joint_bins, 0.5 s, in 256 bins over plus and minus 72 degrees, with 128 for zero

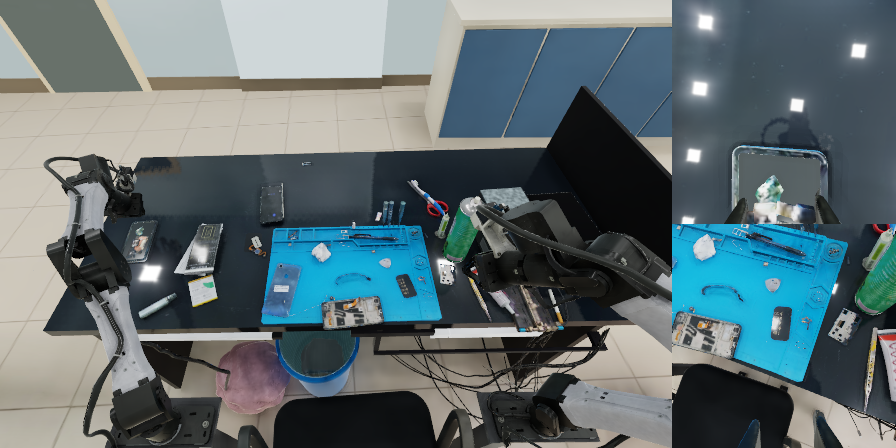R joints 38 63 74 -65 5 19, 220 -242 259, 52 30 -80, 34 -93 -13, 27. L joints 25 150 146 -59 6 19, 558 641 71, 45 11 -89, 10 -99 -8, 33. Camera -126 17 821, 64 1 -77, -1 -100 -2

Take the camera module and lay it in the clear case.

115 131 142 102 135 128 78 128 133 128 128 128 128 85
